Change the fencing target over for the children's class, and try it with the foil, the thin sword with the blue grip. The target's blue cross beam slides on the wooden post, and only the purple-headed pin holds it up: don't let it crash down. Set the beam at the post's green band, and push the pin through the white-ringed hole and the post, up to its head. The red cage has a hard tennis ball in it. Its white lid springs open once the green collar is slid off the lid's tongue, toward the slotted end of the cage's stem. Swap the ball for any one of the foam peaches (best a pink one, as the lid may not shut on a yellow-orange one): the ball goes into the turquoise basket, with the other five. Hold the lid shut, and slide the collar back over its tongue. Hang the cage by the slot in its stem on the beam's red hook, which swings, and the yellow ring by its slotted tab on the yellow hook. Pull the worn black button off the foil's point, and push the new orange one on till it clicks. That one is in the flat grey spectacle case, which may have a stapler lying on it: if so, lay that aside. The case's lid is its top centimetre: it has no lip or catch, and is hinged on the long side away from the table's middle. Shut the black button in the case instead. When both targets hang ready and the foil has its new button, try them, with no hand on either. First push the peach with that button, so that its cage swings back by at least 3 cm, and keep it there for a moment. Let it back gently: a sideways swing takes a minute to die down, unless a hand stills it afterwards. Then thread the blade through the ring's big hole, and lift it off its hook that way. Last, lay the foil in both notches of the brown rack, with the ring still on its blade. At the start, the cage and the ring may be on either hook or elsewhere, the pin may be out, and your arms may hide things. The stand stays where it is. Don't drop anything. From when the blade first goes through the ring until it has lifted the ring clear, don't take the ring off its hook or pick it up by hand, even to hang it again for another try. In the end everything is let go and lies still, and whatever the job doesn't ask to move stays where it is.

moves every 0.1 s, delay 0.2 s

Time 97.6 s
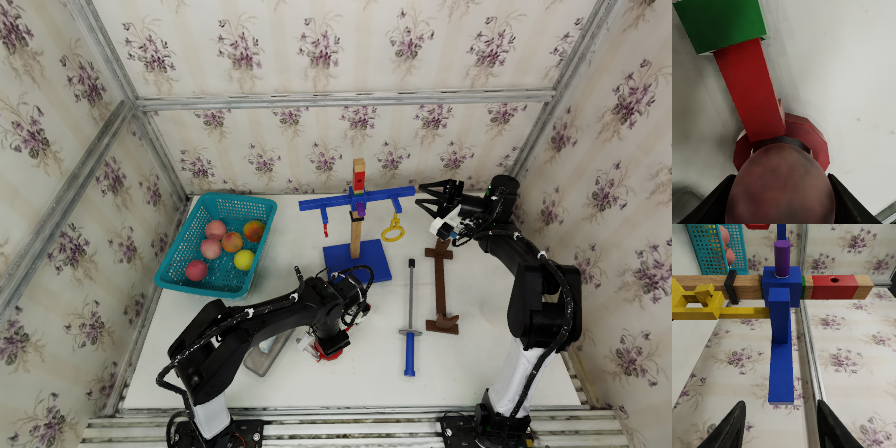C551 R554661399406500535500400501050 L496722327503600502552500414063

L498502499
L497501499
L497500498
L497500498499500502490
L495500496498500503520
L493500495497500503520
L490489493497500504514
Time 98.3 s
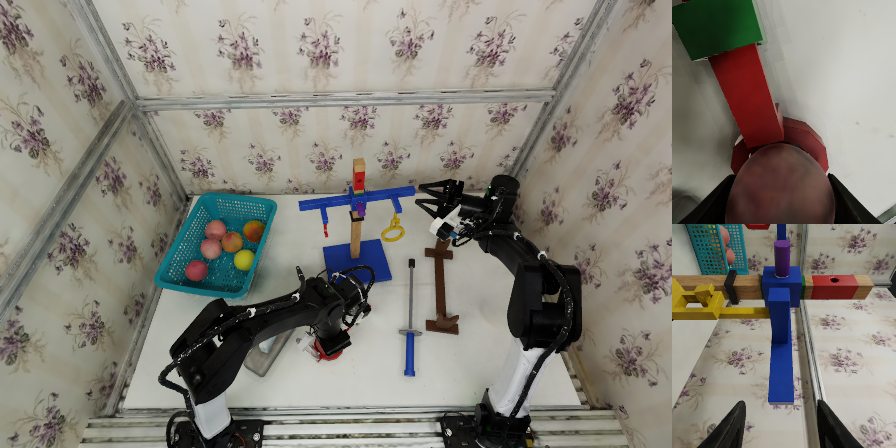C551 R554661399406500535500400501050 L497723327503600501551500414066

L492476494498500503500
L497462497
L502451501502500498500
R500502500498500501500 L504451503504500495500
R500503501495500501500 L504454503504500495500
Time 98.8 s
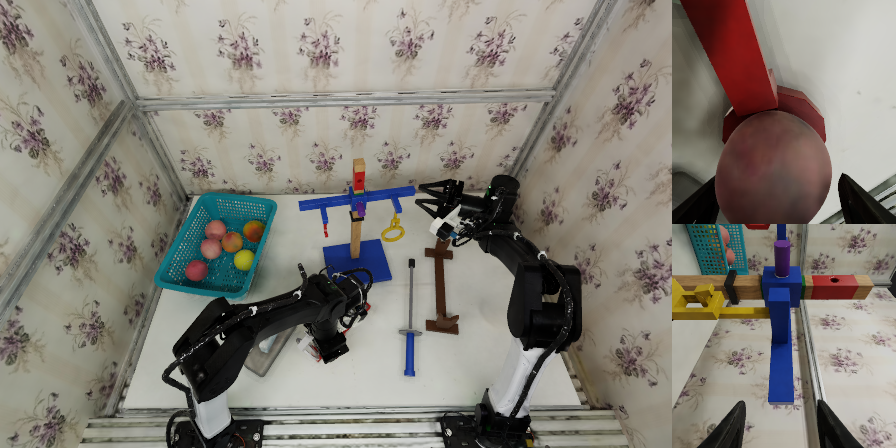C551 R554661399406500535500400501050 L493720324494600495551498414082

R496500498485501503500 L506451500505500492460
R491497494475502505500 L509446498506500490460
R483488487465503507500 L516432499511500483460
R476478480460503509500 L523419501514501476460
R473475474456504509500 L526414505521502465466
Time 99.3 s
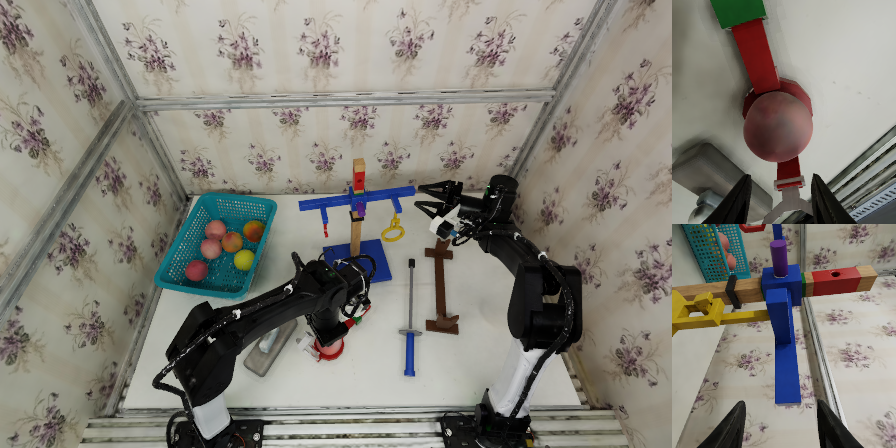C551 R554661399407502536503401514050 L495706325497600497551499414039

R473478472454504509500 L525414508525503457489
R474485472452505508500 L507439500526504455500
R475490472451505508500 L493462494527505455500
R477495471451506507500 L474496481523505462500
R478498470451507506500 L468510473521505466500
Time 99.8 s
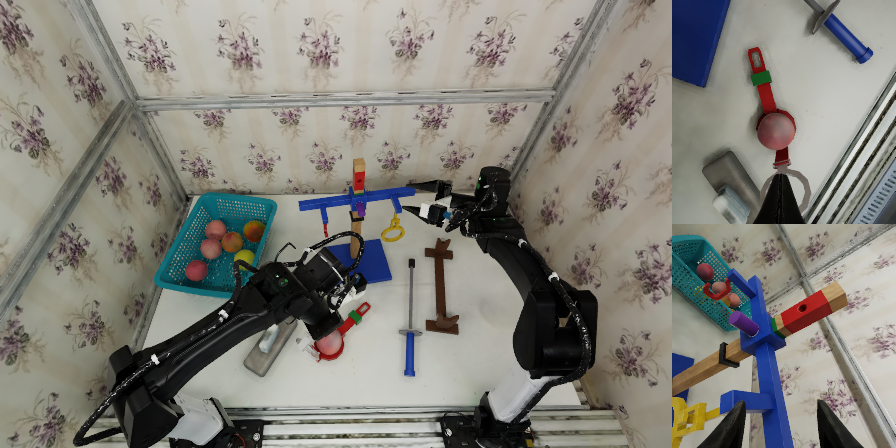C551 R543651388407510536513419558050 L497683323533592519550500414000

R480500470452508504500 L470515469517505472500
R481502469453508504500 L470520467513504479500
R482505469453509503500 L482512476512504483500
R484508469453509502500 L489506483511503486500
R485511470453510500500 L499495493510503489500
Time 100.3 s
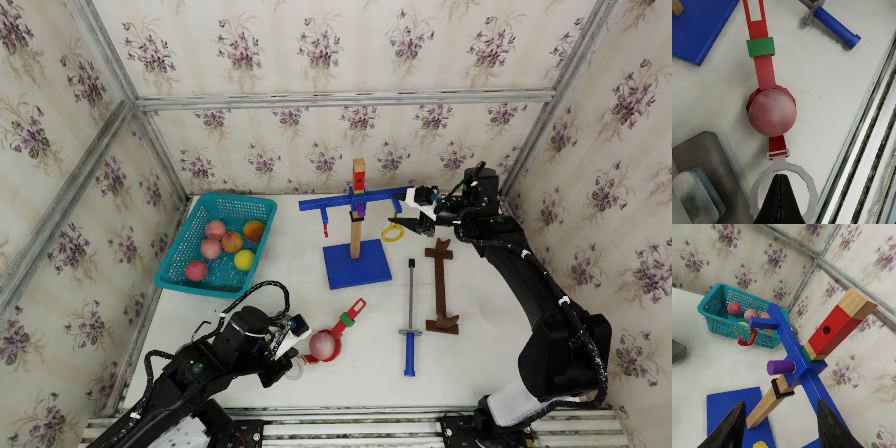C551 R533649376408523532522462590050 L478696309557575533552498414000

R487512470454511499500 L503492499507503492500
R488514470455513498500 L506489502506503494500
R489515470456513497500 L506488503506503494500
R490516471457514496500 L507488502507503494500
R492517473457515495500 L506489502506503494500
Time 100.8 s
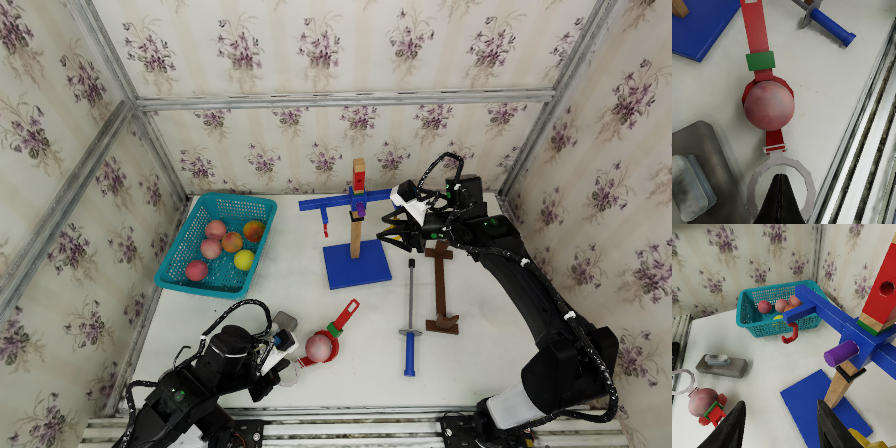C551 R527654365411539525533513594050 L474699306562570536552499414000

R493520474458517494500 L506489503506502495500
R494521475459518493500 L505491503505502496500
R495523478460519491500 L504494503503501497500
R496523480461519490500 L502496502
R496526484462520489500
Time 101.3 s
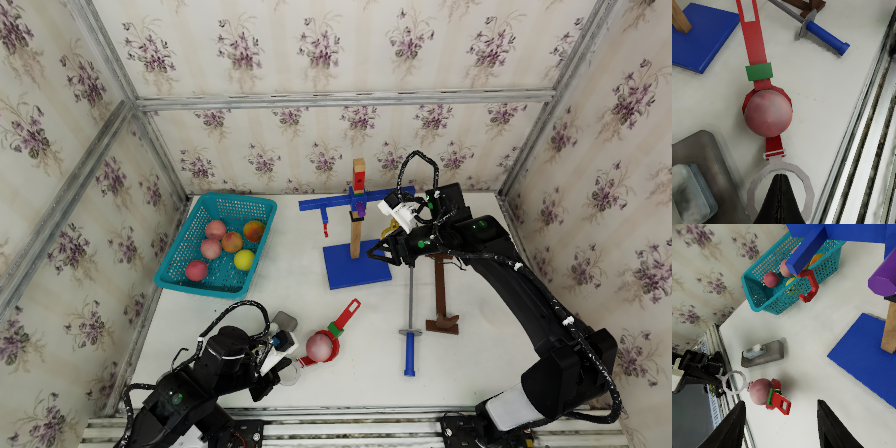C551 R522661355418556516550553569050 L476696306565566538550500413000

R496533486461521488500
R497539488461523486500
R498540490462523484500
R499539493465525483500
R499539495467525482500
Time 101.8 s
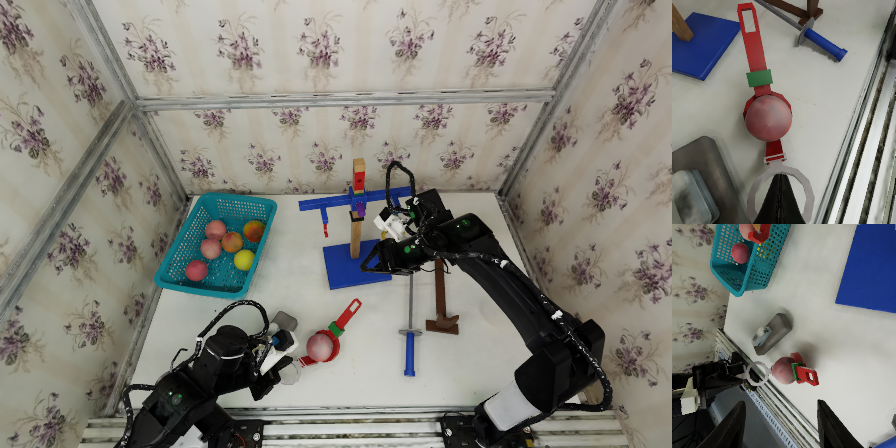C551 R520670348429570505569567526050 L476695306567564538549501413000

R501542497468526481500
R501544499470527480500
R502547502471528479500
R503549503473529478500
R504552506475529478500
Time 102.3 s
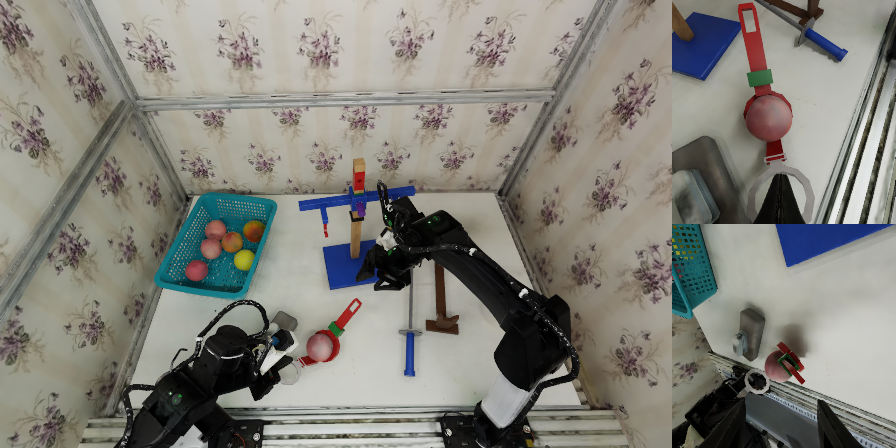C551 R519685347445584494582552479050 L476695307567564538549501413000

R505555507476529477500
R506555508479527478500
R506554508481525479500
R506545504485519483500
R505537502488514487500
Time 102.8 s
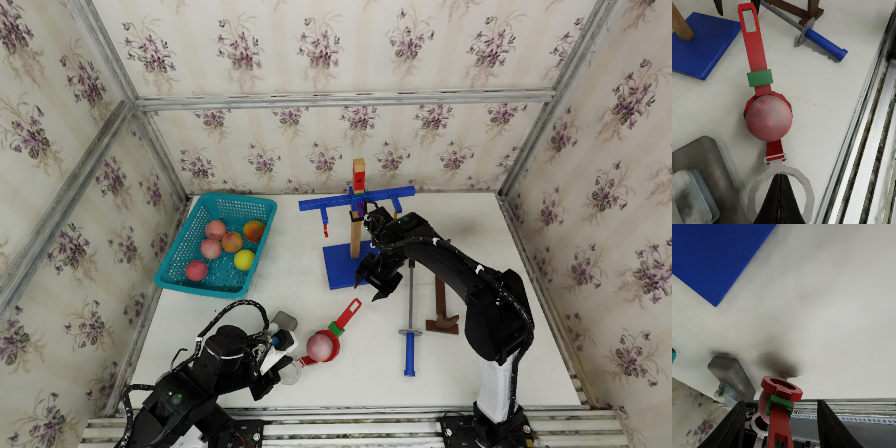C551 R520704351463592484578521440050 L476695307567564538549501413000

R504523499492508492500
R502513499495504495500
R501508499497502496500
R501507499497501497500
R502508498497500497500
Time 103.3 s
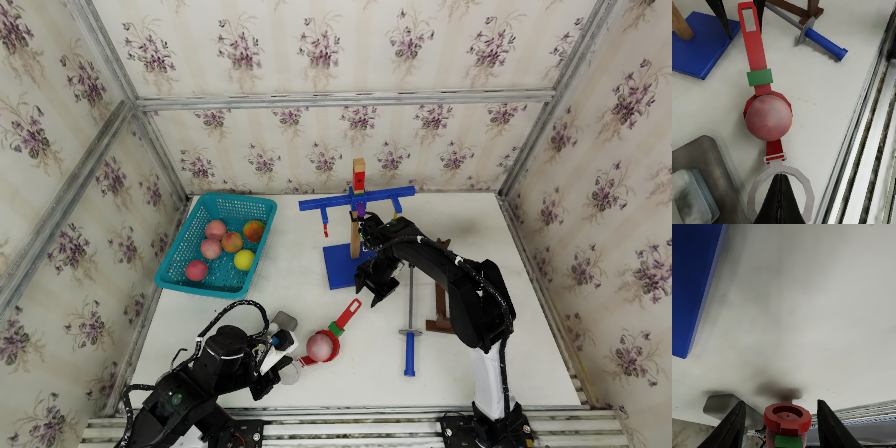C551 R521713352470593479570506428050 L476696306566564538549500413000

R502509497496500497500
R502508496496500497500
R502505496497500497500
R502502496
R501499497
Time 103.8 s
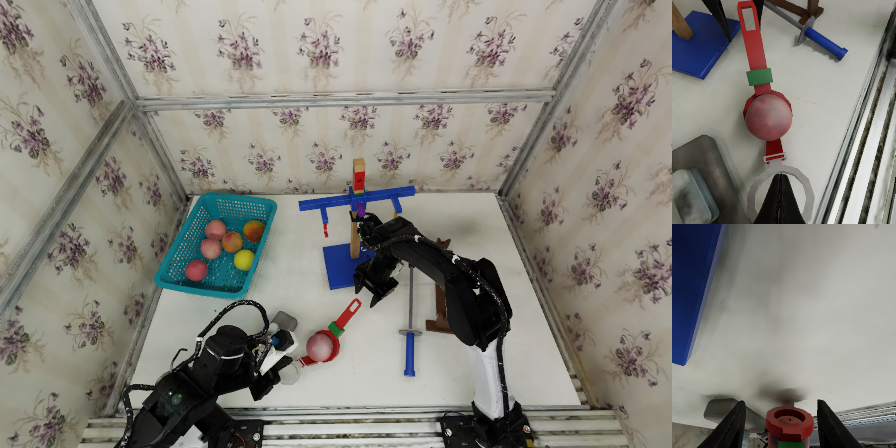C551 R521715352471593477569504428050 L476696306566564538549500413000

hold
hold
hold
hold
hold
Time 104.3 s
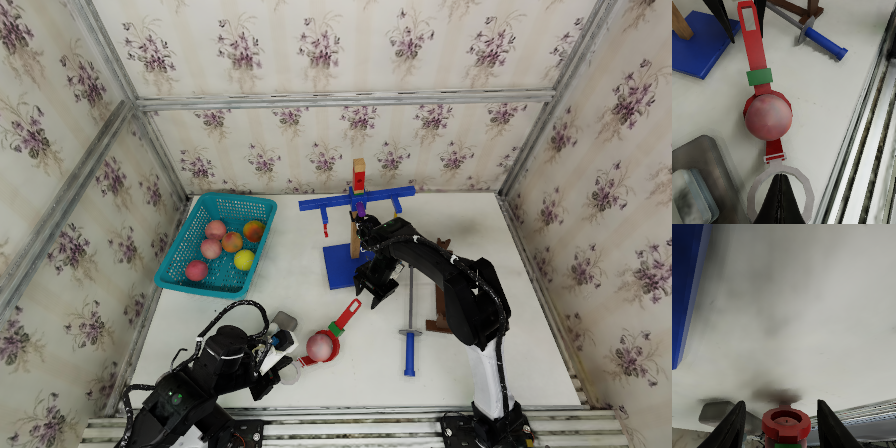C551 R521715351473593476569502428050 L476696306566564538549500413000

R507486497498499498500 L492495486496503503500
R515473494496498495500 L484491472491506505500
R527457500504494493500 L472471478494498503500
R538450505513490491500 L466454489498490499500
R550447510527484491500 L457454510503476498500
R559441511538480491500 L453462523504468499500
R567446498540477488500 L450473531503464500500
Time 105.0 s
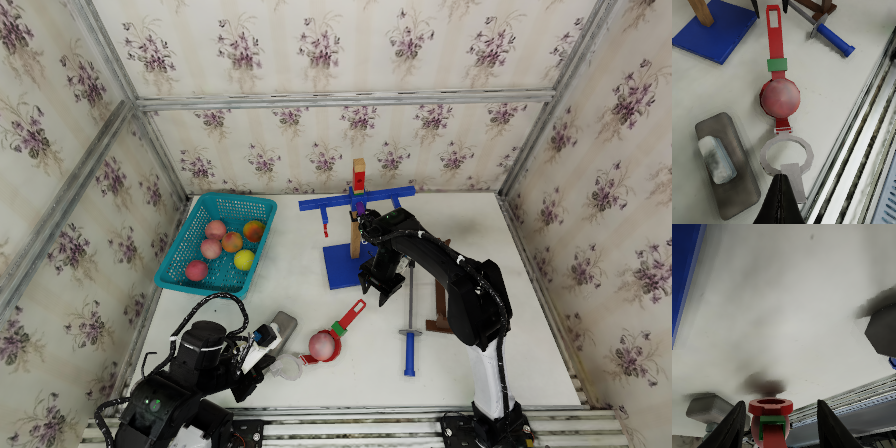C551 R527706350482595476573497432050 L465686306559567544560499420000

R567457493538477486500 L447475536503461501500
R565468492536476484500 L446475537504459501500
R563472494535476484500 L444474538506456501500
R561473493535475484500 L448474536506459500500
R558471492536474485500 L451474534506461499500
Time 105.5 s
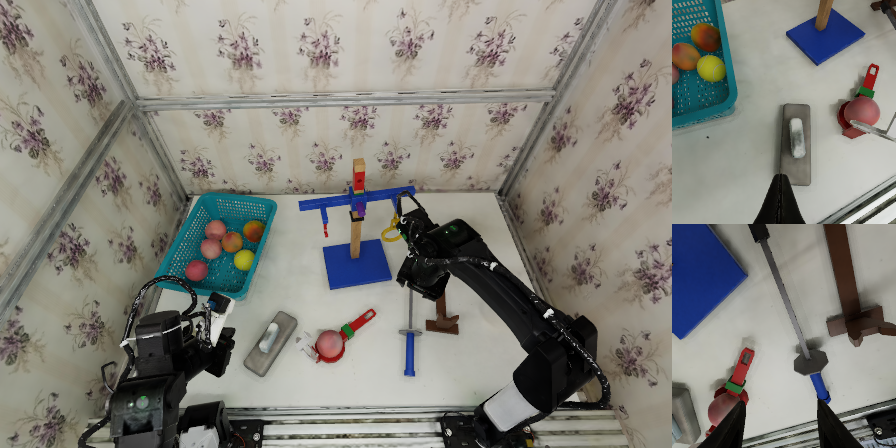C551 R551687344495599516589512455050 L445678318528568568592501462000

R553471491536472487500 L462477528506470499500
R549472490536470487500 L473480523506478499500
R543475491534472488500 L486483514506487499500
R536477491532473489500 L494483509506494499500
R532483494525482490500 L498483507506497500500
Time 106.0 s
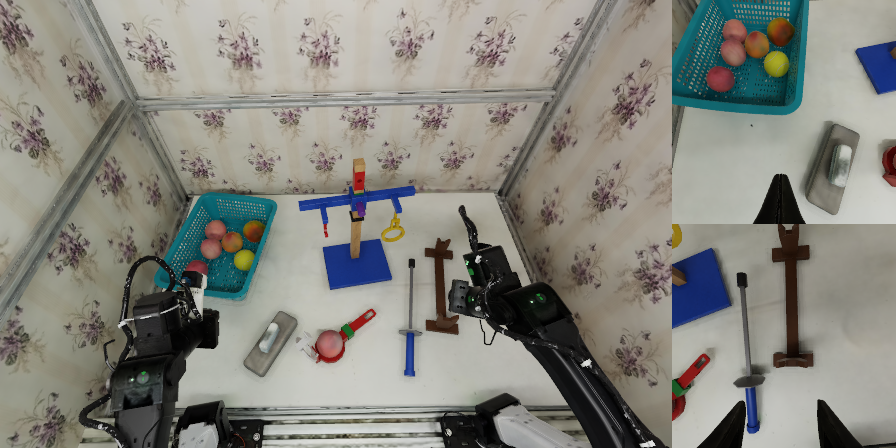C551 R575678334499585553598510486050 L432676327502569572600500497000

R531488496519491491500 L499483506506498500500
R515493503512493494500 L499484506506499500500
R502494507509492496500 L499485506505499501500
R494493510508491498500 L499486506505499501500
R495493510508494499500 L500485506505499501500
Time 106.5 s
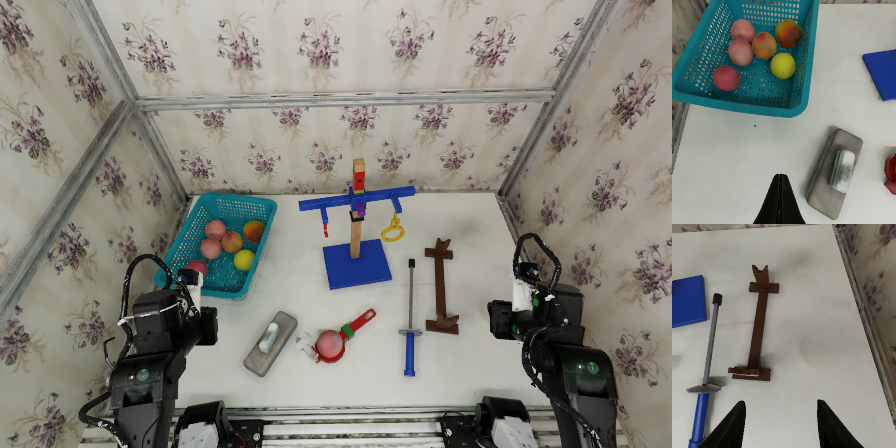C551 R591674328504571570600501493050 L431676327500569573600499500000

R496494509507496500500 L499487505505499501500
R497494509507497500500 L499492504504499500500
R498493508506498500500 L499496502
R499493507505499500500
R500495504504499500500
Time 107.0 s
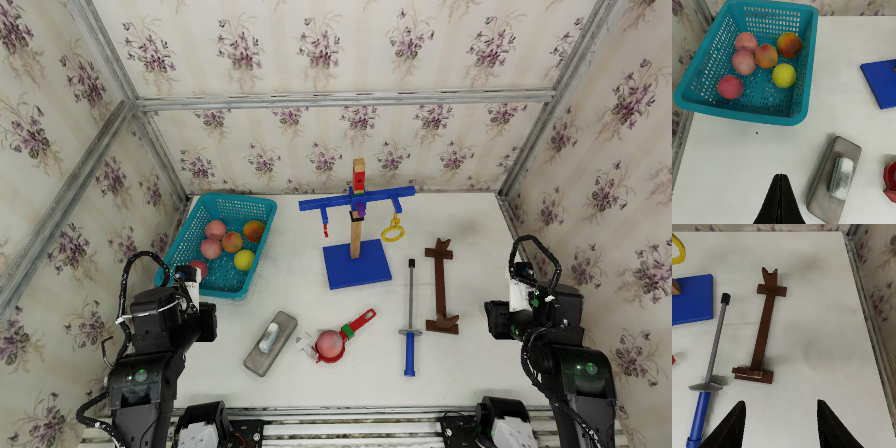C551 R590674329501569572600500499050 L431672329499566575600500501000

R501498502
hold
hold
hold
hold
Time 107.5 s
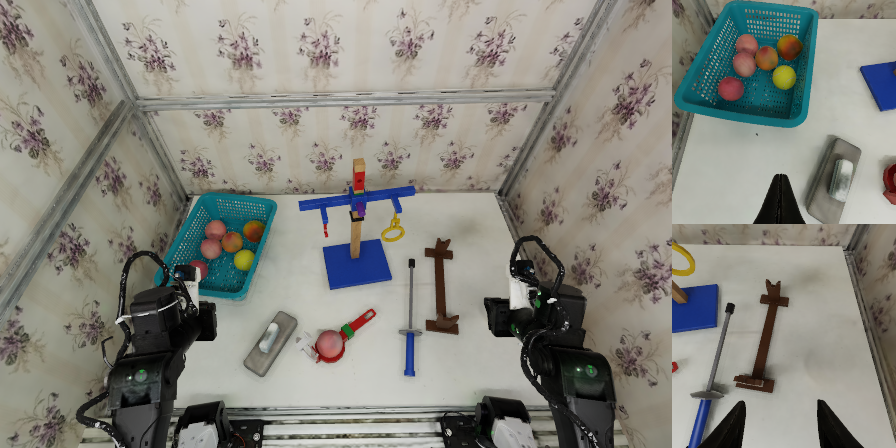C551 R589672330499566575600500501050 L431672329499565576600499501000

R499508497494514502500 L514508492497503492500
R498515496488528505500 L527516485495505483500
R474524497481531510500 L541526477492507474500
R461527499476533514500 L551536470489509467500
R445526500473534517500 L555542468487509463500
R436525500471536519500 L556541468488507461500
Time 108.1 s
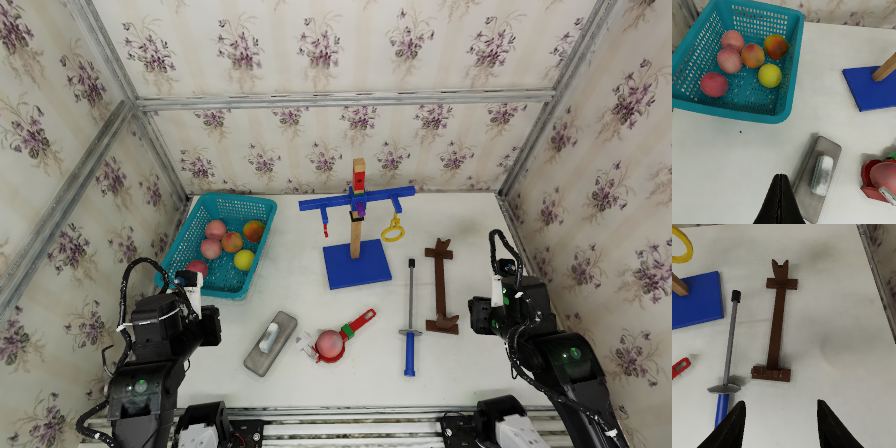C551 R579678331500576565600507493050 L437673326510564576599486498000

R432524499470536519500 L557538471489505461500
R428525497469534518500 L556534476490504461500
R427524495469532518500 L554526481492504463500
R424524495468531517500 L549520486493502466500
R424528496467529516500 L542515490493503475500
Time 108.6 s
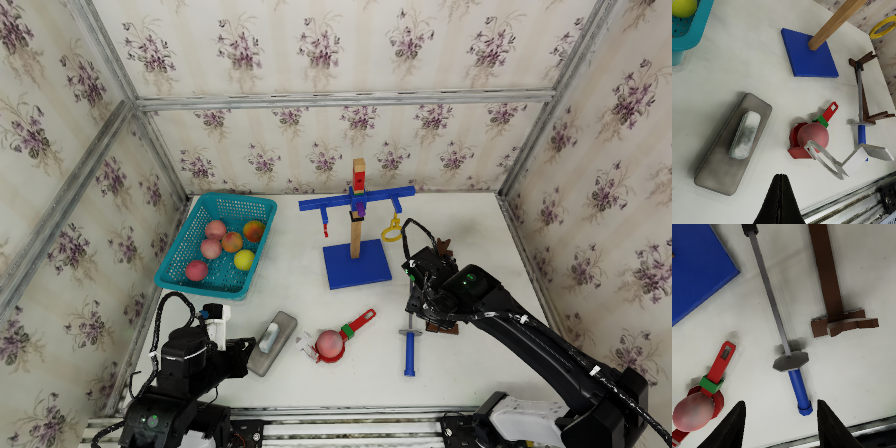C551 R549691334496596529589516458050 L459688313548559565583445489000

R424529497467528515500 L534512495493503483500
R431531498472525512500 L518510500494500492500
R437531500476521510500 L508511500496500498500
R458529497483515504500 L502510501497499501500
R476527496488510499500 L500511501497499502500
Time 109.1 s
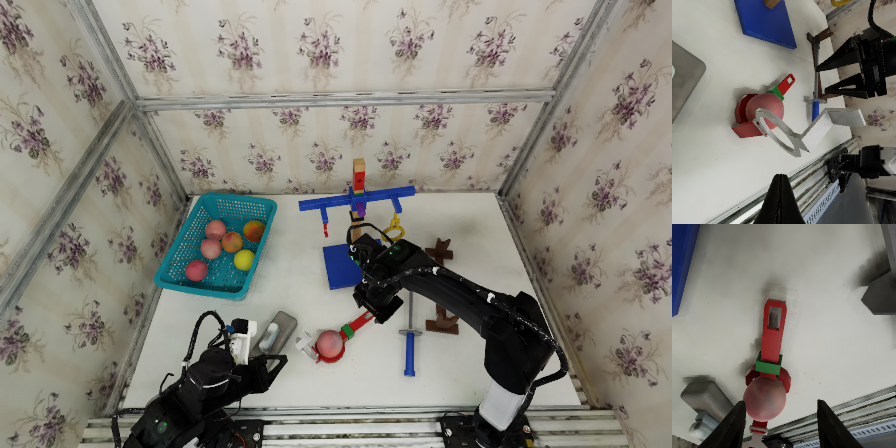C551 R519705337481598496569510428050 L474694307569549554565425486000

R491517494493506497500 L500512501497500503500
R497507495495503497500 L500512501497500503500
R500502495497502497500 L500512500498500503500
R502502495497501496500 L500511500498501503500
R502502495497501496500 L500509500
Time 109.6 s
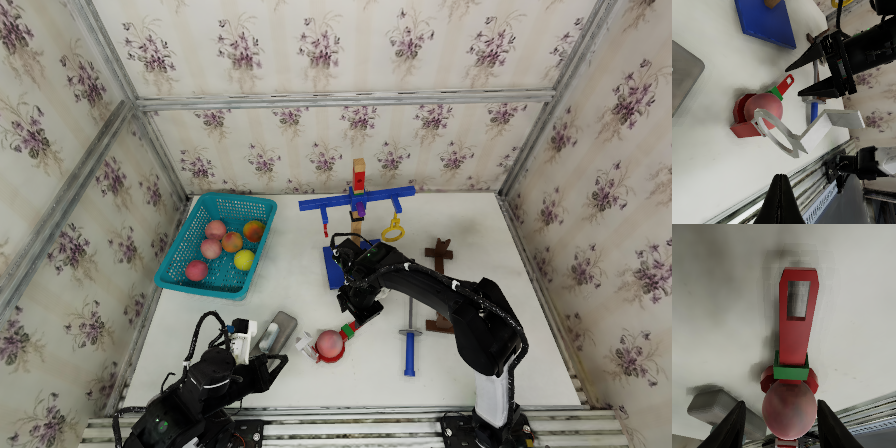C551 R511713338476596487561505421050 L474694307569549554564425487000

R503502495497501496500 L500505500
R503502494497501496500 L500503499
R504503495497501496500
R504502496498500497500
R503501498
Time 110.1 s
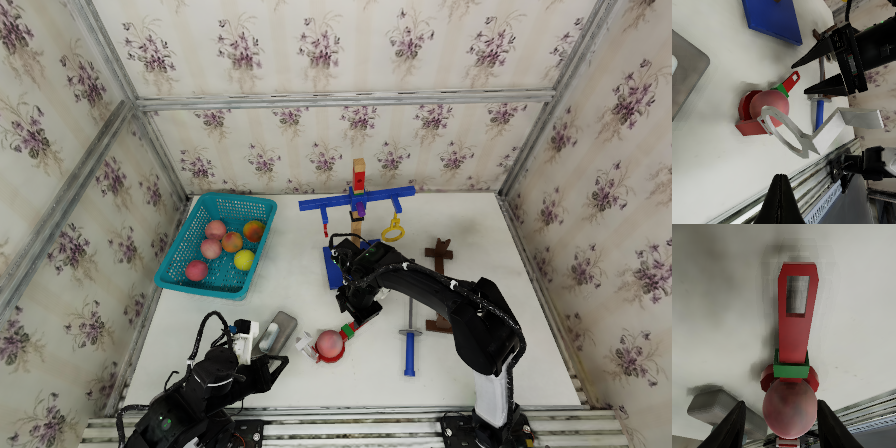C551 R510713337477596486561503421050 L474696307568552552566426488000

R502500500
hold
hold
hold
R494508503502500503500
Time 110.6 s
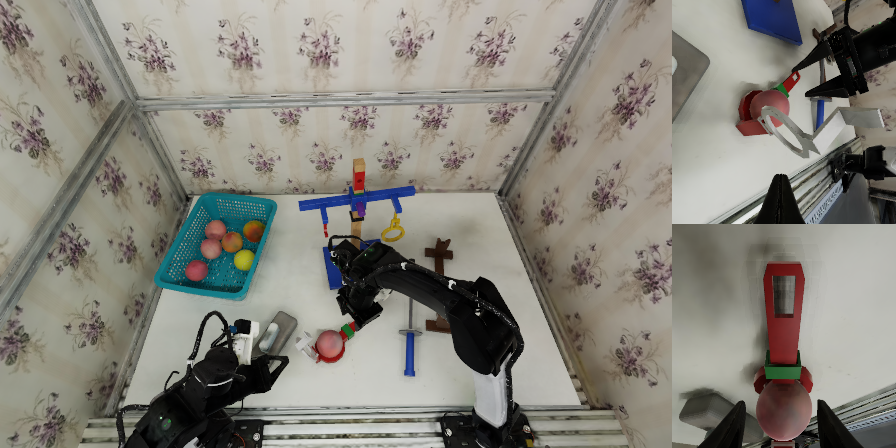C551 R511713336479596484561500420050 L474696307568552552566426488000

R489516505503501505500
R488526503503501505500
R491534498501501503500
R496534494499500500500
R500531491497500499500
R500520494
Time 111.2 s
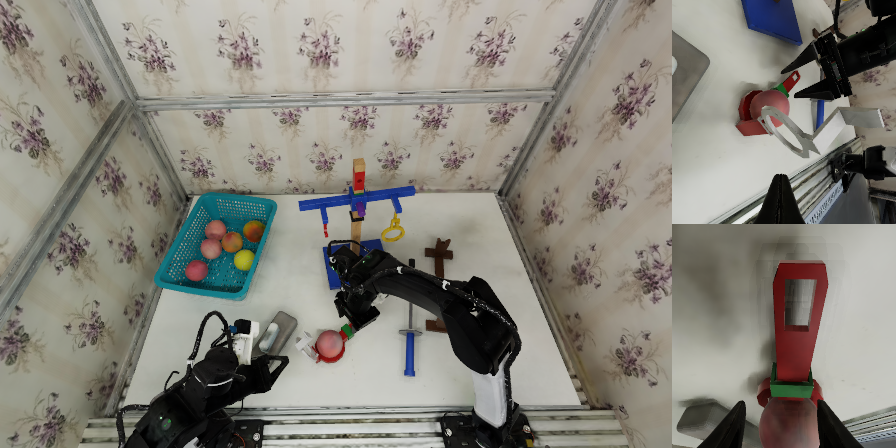C551 R509720336477596486560503420050 L474696307568552552566426488000

R500512496
R499506498
R500505497
R500505496
R501504497
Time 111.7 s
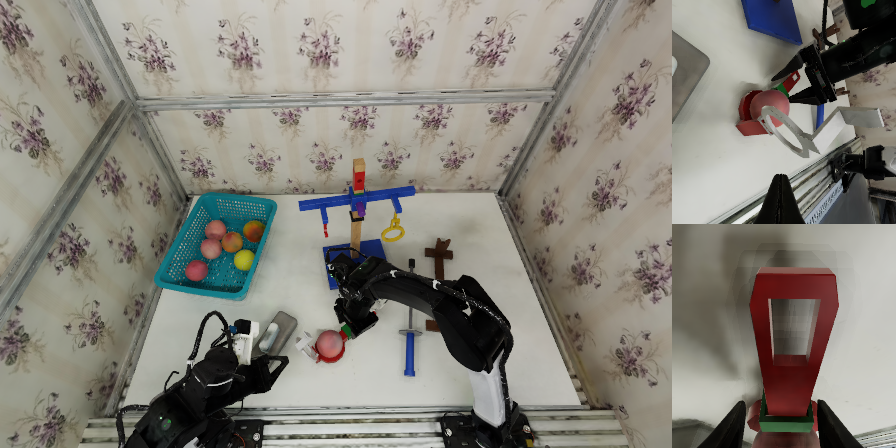C551 R509725335478596485561501420050 L474696307568552552566426488000

R500502498
hold
hold
hold
R500500500500500500479
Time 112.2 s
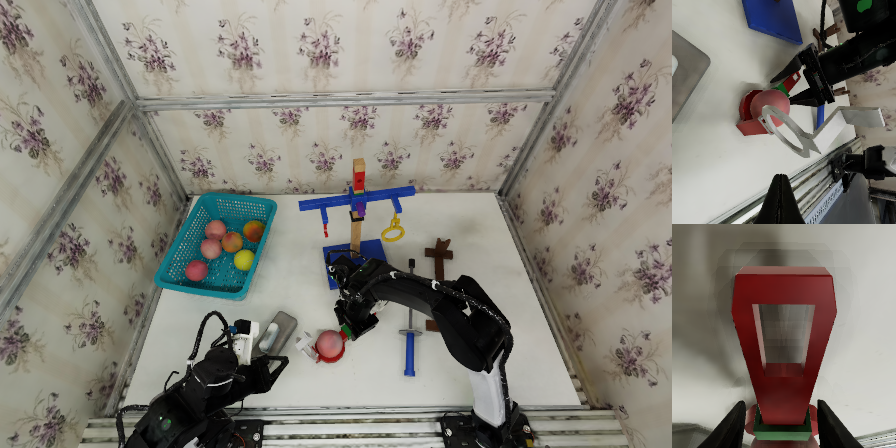C551 R509726335477596484560501420050 L474697307568552552566426488000

R501500500500500500479
R501500500500500500488
hold
hold
hold
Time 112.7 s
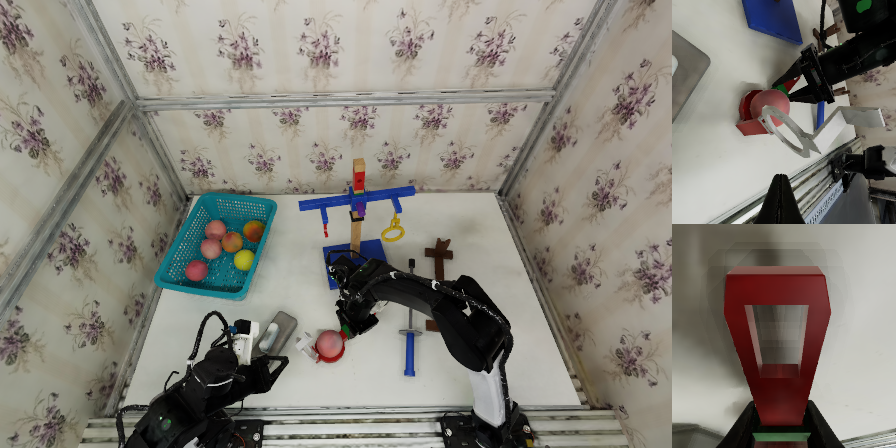C551 R509726334477596484560501420034 L474697307568552552566426488000

R500500500500500500506
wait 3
R505498498499499499500
R510497495498498497500
R515497498498497497500
R519497500498497497500
R523498504497497497500
R527499507498498497500
R528498510499499497500
R526497511
R516497510502500498500
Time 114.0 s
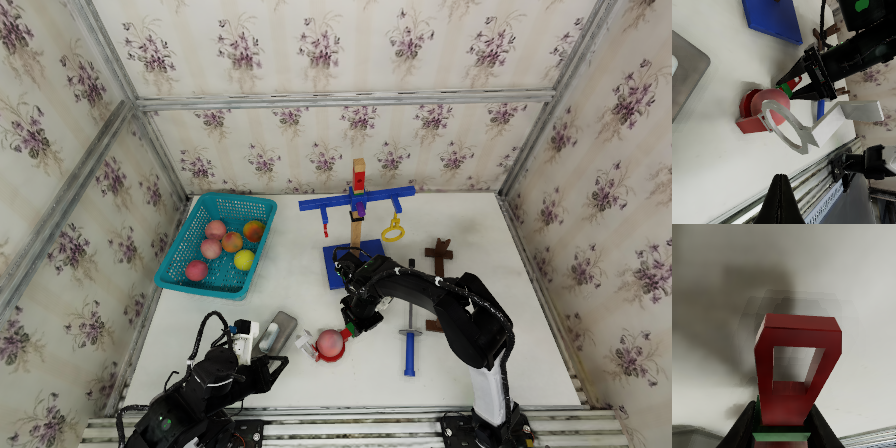C551 R513726336476595481562500421034 L474697307568552552566426488000

R507499510503502499500
R502499507504501499500
R501498506504501499500
R502498506503501498500
R503498506503501498500
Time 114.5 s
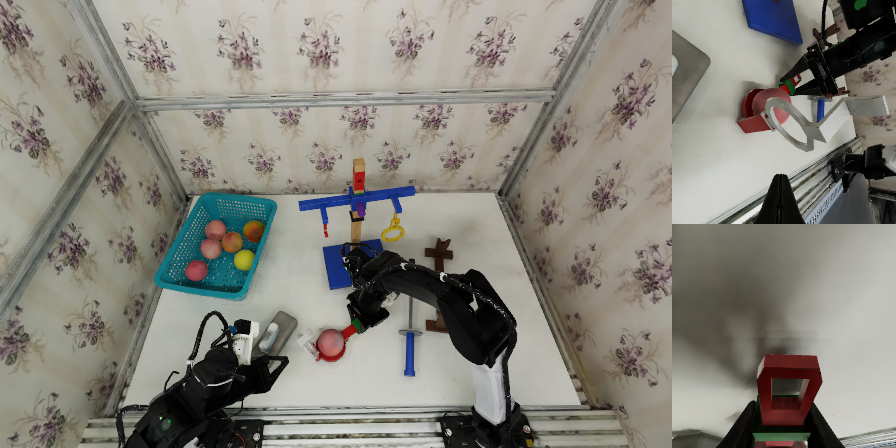C551 R516727338476595481561500421034 L474697307568552552566426488000

R504498506503501498500
R504498506503501498500
R503498505503501498500
R503498505503501498500
R502498504
R501497504
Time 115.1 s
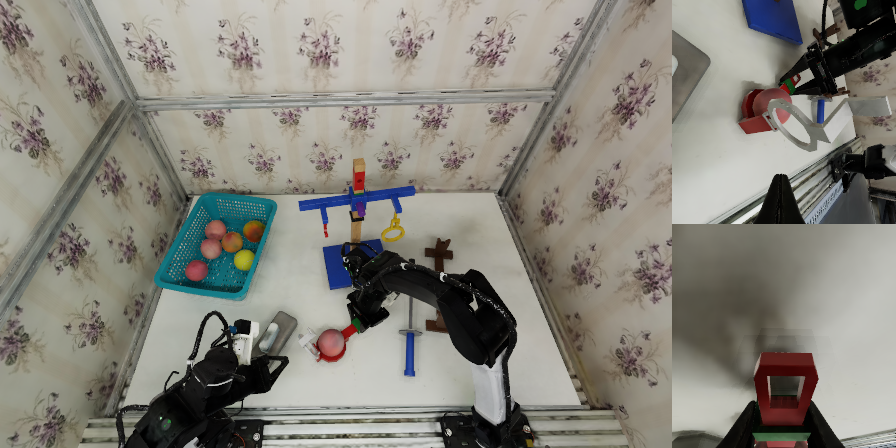C551 R516727339476595482561500420034 L474697307568552552566426488000

R500497502
R499497501
R499498501
R499498501
hold
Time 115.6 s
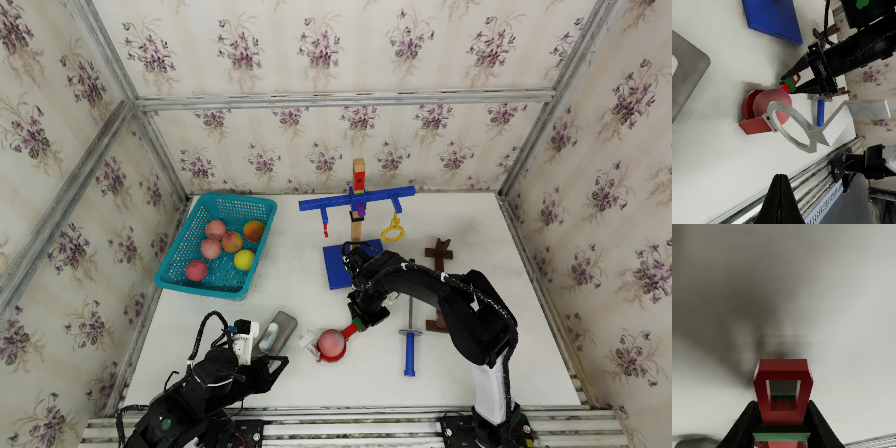C551 R517727340478596484560500420034 L474697307568552552566426488000

hold
R500499498499499500518
R502499496498499499518
R507490495497498499512
R510480494495498499500
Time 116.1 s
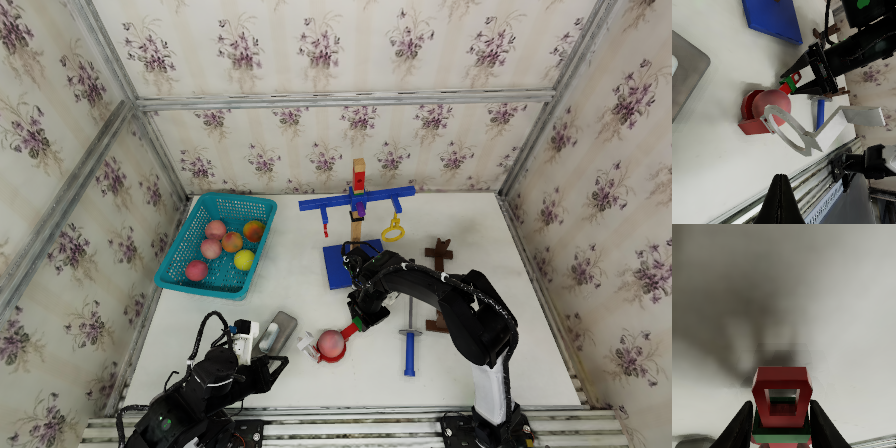C551 R517727340478596484560500420045 L474697307568552552566426488000

R515471502496498500500
R519465510498498502500
R517468514500499503500
R513474514501499504500
R506484506499498503500
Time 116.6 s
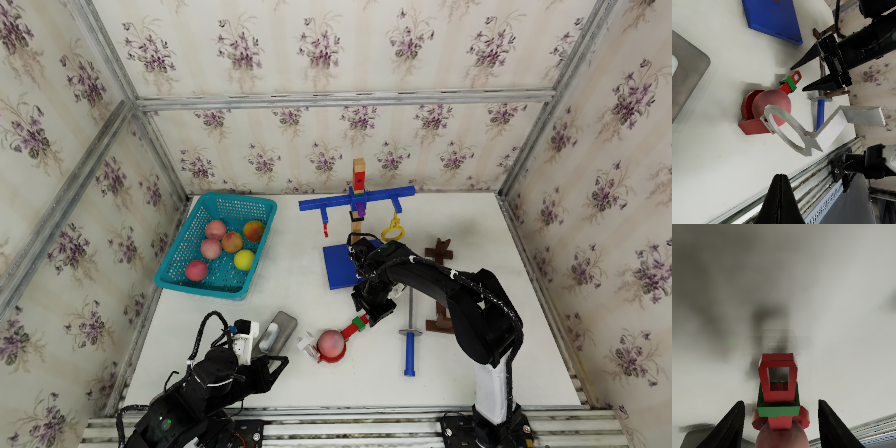C551 R522720343480597484560499420051 L474697307568552552566426488000

R502491500498498502500
R499494496498498502500
R499496495498498502500
R498497496498499502500
R498497496498499502500
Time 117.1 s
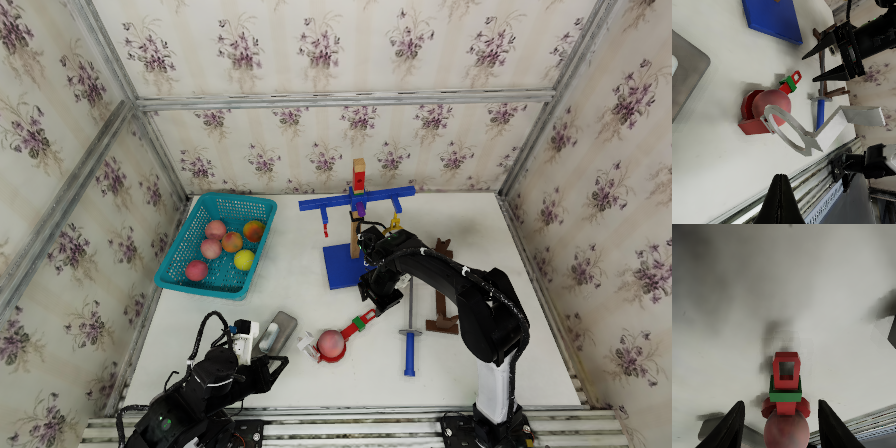C551 R525715346479597485559501420051 L474697307568552552566426488000

R498497497498499502500
R498497498
R498497499
R498498500
R498499500
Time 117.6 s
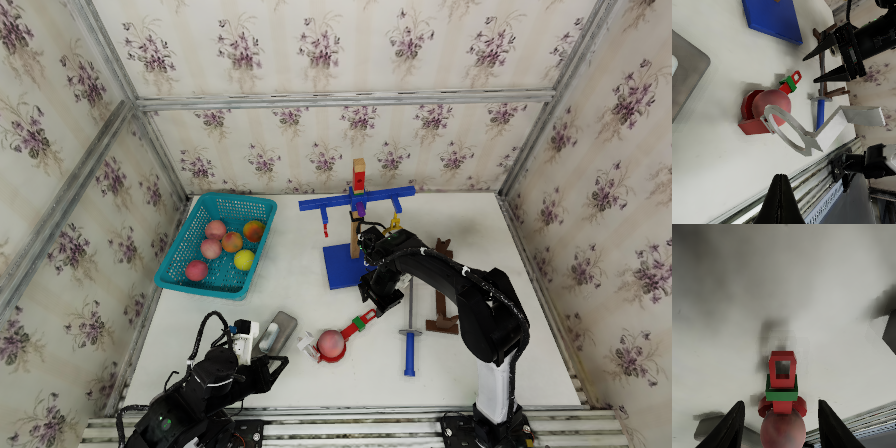C551 R525715346479597484561500420051 L474697307568552552566426488000

hold
hold
hold
hold
R495512504503501502500
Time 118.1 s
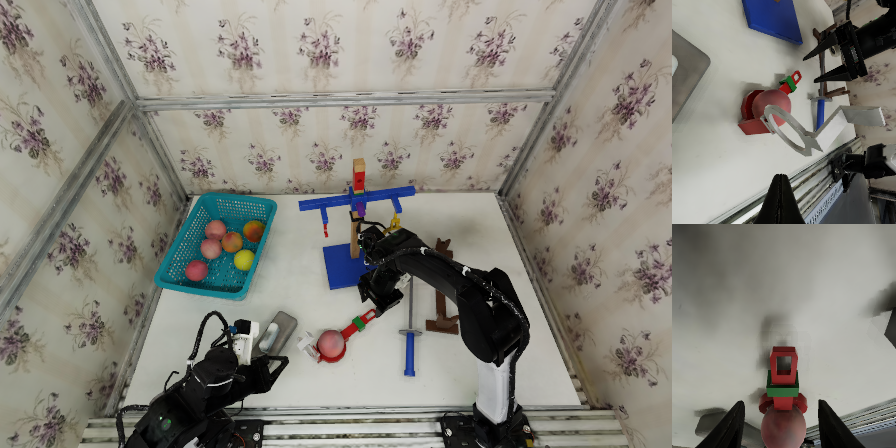C551 R524715346478596484561500420051 L474697307568552552566426488000

R489525508506502504500
R492536500503501501500
R497540491499501498500
R498530492498501498500
R498523493498501498500
R499518496498501498500
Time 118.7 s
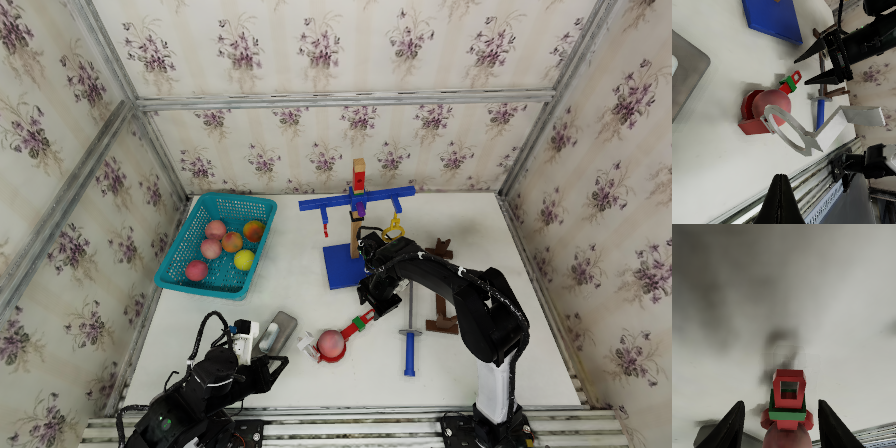C551 R524721346476596486560504420051 L474697307568552552566426488000

R500517495498501498500
R501517494497500497500
R501517493497500497500
R501514494497500497500
R501510496498500498500
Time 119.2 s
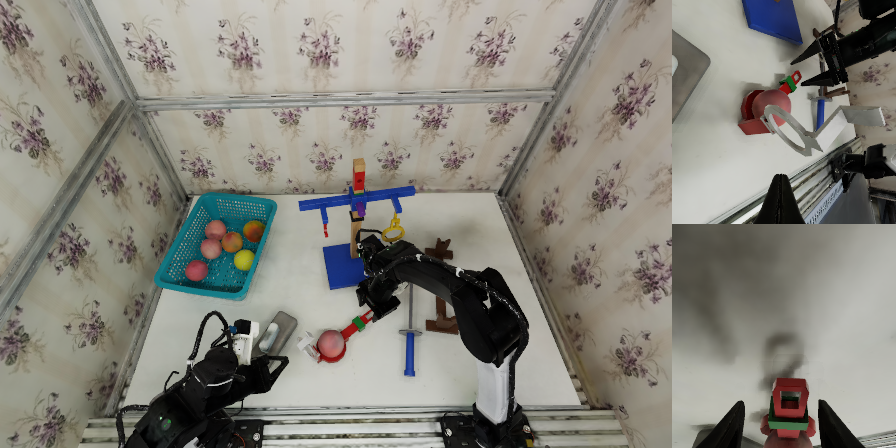C551 R523723346476596487559504420051 L474697307568552552566426488000

R501504499
hold
hold
hold
R501500500500500500463
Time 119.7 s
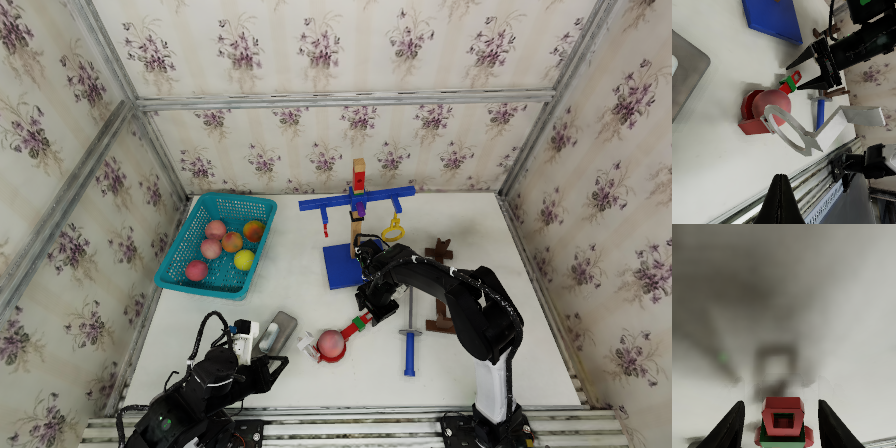C551 R523726344477596485560502420051 L474697307568552552566426488000

R501500500500500500463
R501500500500500500480
R500500500500500500491
R500500500500500500491
R500500500500500500491
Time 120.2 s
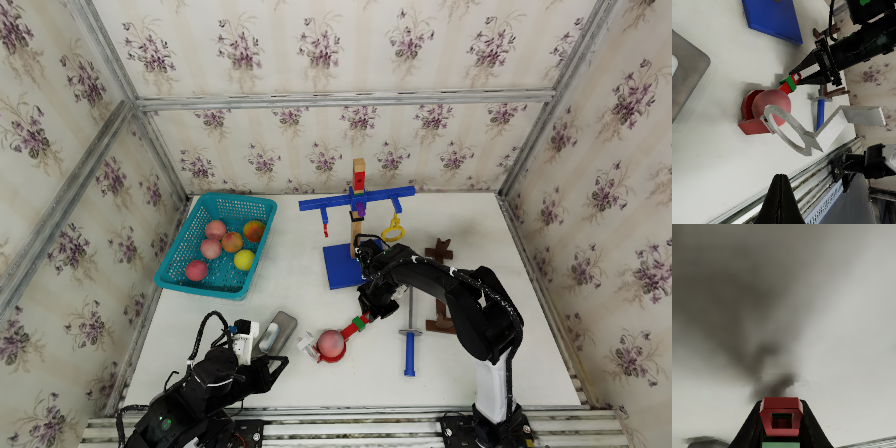C551 R523726344477596485559501420024 L474697307568552552566426488000

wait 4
L514486513503499496500
L528472526507499493500
L541467535507499493500
L546462540508498493500
L549460543509498491500
L550461544511498489500
L550471544511498488500
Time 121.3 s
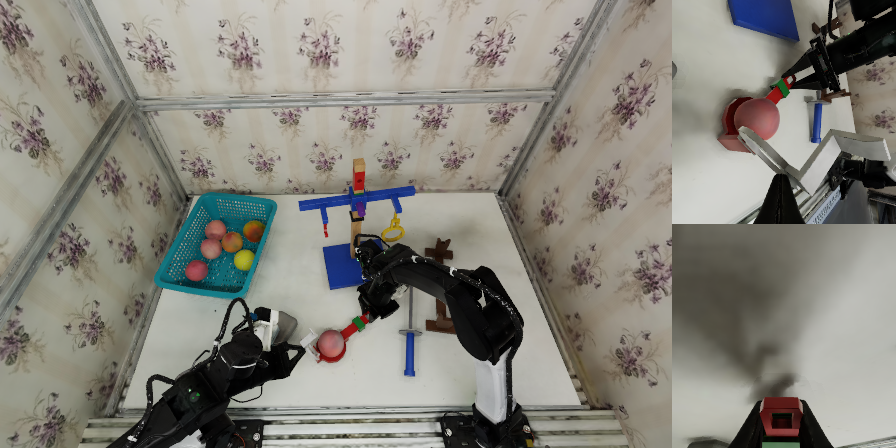C551 R523726344477596485559501420024 L485696314568555549567427489000

L549480542512498488500
L544493537510498489500
L539504533509498491500
L529510525507499493500
L520517518505499496500
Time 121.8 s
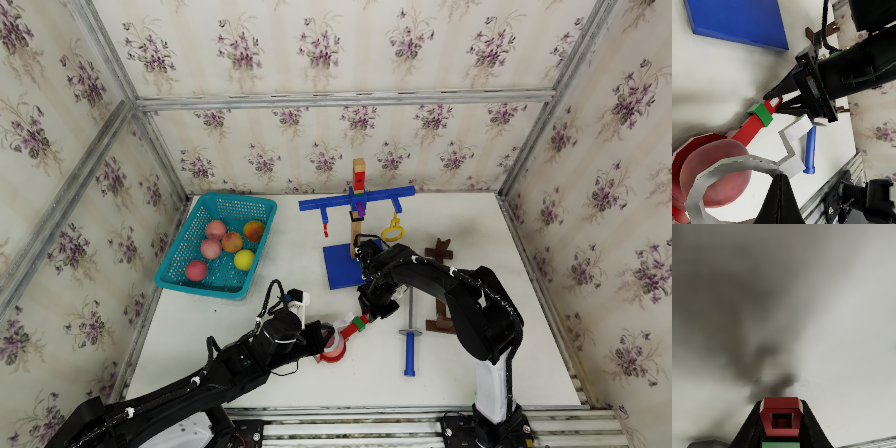C551 R523726344477596485559501420024 L501701327568553550566426488000

L511518511504499497500
L506520507503499498500
L501524502501499501500
L498528500499499503500
L496525498498499505500
